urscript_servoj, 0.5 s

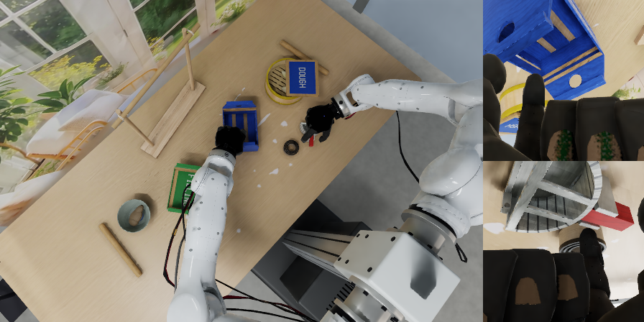R joints -82 -21 40 -82 -63 -41 -34, 285 -281 37, -47 40 -79, -73 -67 11, 39, tips -12 -128 179, -5 -188 185, 3 -140 115, 13 -136 104, 23 -130 90. L joints 34 -62 -8 -82 49 -13 -7, 457 -72 140, -24 -24 -94, 71 -70 0, 21, tips -24 136 181, -23 178 184, -9 137 114, 2 136 103, 13 133 91. Camera 287 129 1130, 12 -16 -98, -75 -66 1
servoj([-1.4227, -0.3671, 0.6923, -1.4240, -1.1038, -0.7102, -0.5855]) # right
rq_move(150) # right
set_thumb([-0.012, -0.128, 0.179]) # right
set_index([-0.005, -0.188, 0.185]) # right
set_middle([0.003, -0.140, 0.115]) # right
set_ring([0.013, -0.136, 0.104]) # right
set_little([0.023, -0.130, 0.090]) # right
servoj([0.5933, -1.0801, -0.1368, -1.4302, 0.8597, -0.2351, -0.1190]) # left
rq_move(197) # left
set_thumb([-0.024, 0.136, 0.181]) # left
set_index([-0.023, 0.178, 0.184]) # left
set_middle([-0.009, 0.137, 0.114]) # left
set_ring([0.002, 0.136, 0.103]) # left
set_little([0.013, 0.133, 0.091]) # left

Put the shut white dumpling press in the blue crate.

servoj([-1.4181, -0.3971, 0.6835, -1.3875, -1.1332, -0.7081, -0.6044]) # right
rq_move(255) # right
set_thumb([-0.003, -0.136, 0.176]) # right
set_index([0.002, -0.177, 0.180]) # right
rq_move(191) # left
set_thumb([-0.024, 0.137, 0.181]) # left
set_index([-0.023, 0.177, 0.184]) # left
